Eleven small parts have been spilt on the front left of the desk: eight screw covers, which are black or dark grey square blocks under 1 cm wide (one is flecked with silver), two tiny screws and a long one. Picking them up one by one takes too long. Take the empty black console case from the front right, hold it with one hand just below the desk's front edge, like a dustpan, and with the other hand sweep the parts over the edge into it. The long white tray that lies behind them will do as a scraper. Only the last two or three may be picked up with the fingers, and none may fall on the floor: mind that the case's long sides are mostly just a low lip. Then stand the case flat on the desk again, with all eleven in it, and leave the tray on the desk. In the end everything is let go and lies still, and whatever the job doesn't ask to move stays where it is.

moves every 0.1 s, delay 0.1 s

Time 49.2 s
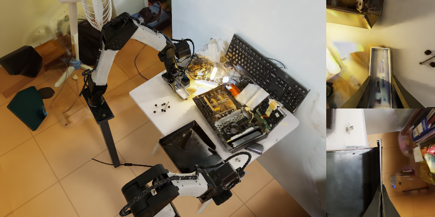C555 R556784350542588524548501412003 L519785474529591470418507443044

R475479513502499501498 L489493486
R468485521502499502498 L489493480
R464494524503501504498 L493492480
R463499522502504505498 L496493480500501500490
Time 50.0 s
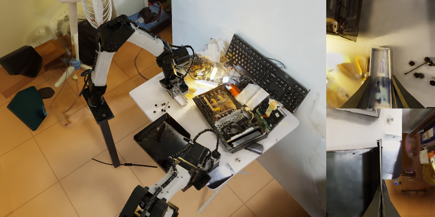C555 R534779363538588528561499421003 L517785463527591468417505445044

R469497519504510501498 L499498492
R468497518504511501498 L499499495
R468495517504511501498 L498500496
R468494517504511500498 L497501496
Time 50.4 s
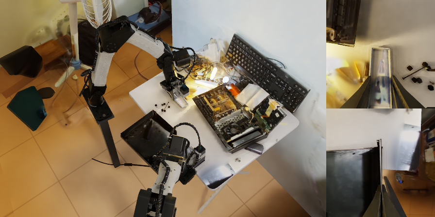C555 R521780369537589529563499422003 L517785462527591469417506444044

R467494511505512500498 L496501496
R465494506504513500498 L496501496
R465495501504513500498 L496501496
R469505500504513499498 L496501496
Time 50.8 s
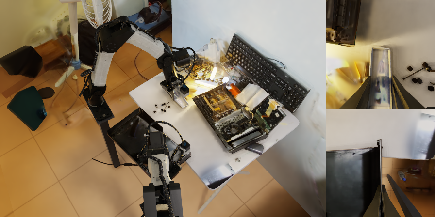C555 R506779371535589529564500423003 L517785462528591469417506444044

R473515499504513499498 L495501497
R480518499504513498498 L496501497
R490526503505512498498 L496501497
R497533509508511499498 L496501497
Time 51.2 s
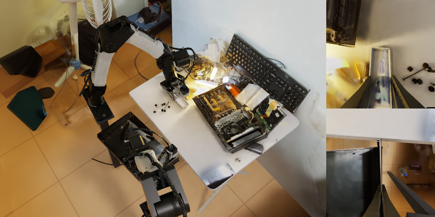C555 R497785369536590525562497421003 L517785461528591469417506444044

R501540511508510499498 L496501497
R502543512508508499498 L496501497
R500542517509506499498 L496501497
R499539520510506499498 L496501497
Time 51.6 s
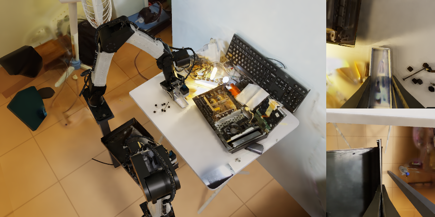C555 R497799369538590522559495419003 L517785461528591469417507444044

R504523530511505500498 L496501497
R509510535511505500498 L496501498
R512500538510505499498 L497501498
R508498532508503498498 L497501497
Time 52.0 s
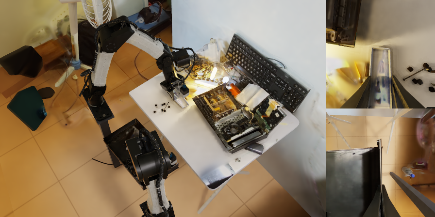C555 R499805375538589524556499417003 L517785461528591469417507444044

R506498526506502498498 L497500497
R508498520504501497498 L497500498
R510499518503502497498 L496500498
R509499517503502498498 L496501498
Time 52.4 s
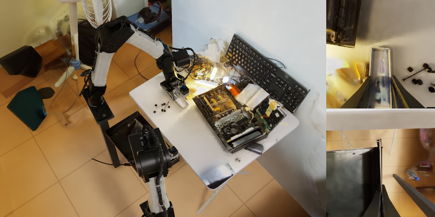C555 R500804381538589527557501418003 L517785461528591469417507444044

R507499516503502498498 L496501498
R506500515503503498498 L497501499
R506500515502503498498 L497501499
R506500515502503498498 L497500499
